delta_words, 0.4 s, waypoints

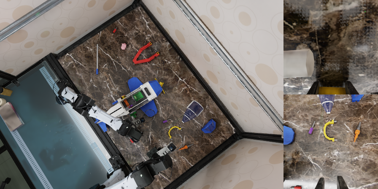R 110 1089 -129, 39 85 34, 65 1 -76, 17. L -85 1328 -13, 0 100 1, 44 1 -90, 33. Camera 1346, 0 99 15, 100 0 0

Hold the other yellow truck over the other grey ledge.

R right 0 close 1 L left 1 down 3 near 1 tipnear 1 close 33
